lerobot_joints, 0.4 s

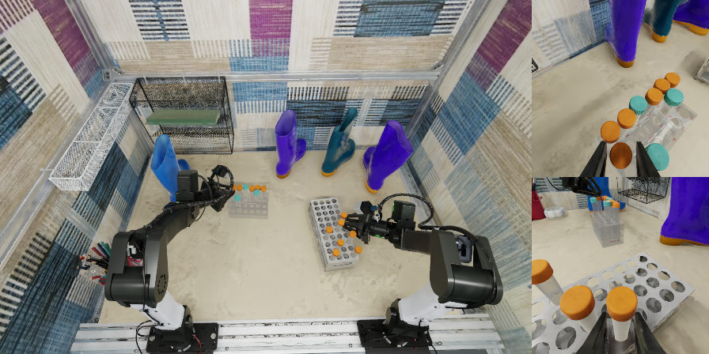R joints -11 91 32 13 -67 -45, 322 -210 94, 44 85 -30, 89 -46 0, 25. L joints -3 93 53 4 36 23, 429 186 139, 62 -61 -49, -70 -72 1, 25. Camera -114 60 889, 62 0 -78, -2 -100 -1
{"right_j1.pos": -11.2, "right_j2.pos": 91.0, "right_j3.pos": 31.6, "right_j4.pos": 12.8, "right_j5.pos": -66.9, "right_j6.pos": -45.2, "right_grip.pos": 27, "left_j1.pos": -3.2, "left_j2.pos": 93.2, "left_j3.pos": 53.5, "left_j4.pos": 4.1, "left_j5.pos": 35.7, "left_j6.pos": 22.7, "left_grip.pos": 27}

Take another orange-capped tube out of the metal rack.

{"right_j1.pos": -11.0, "right_j2.pos": 89.3, "right_j3.pos": 32.6, "right_j4.pos": 9.2, "right_j5.pos": -66.7, "right_j6.pos": -45.2, "right_grip.pos": 6, "left_j1.pos": -3.0, "left_j2.pos": 91.4, "left_j3.pos": 55.9, "left_j4.pos": -1.4, "left_j5.pos": 35.9, "left_j6.pos": 22.9, "left_grip.pos": 38}
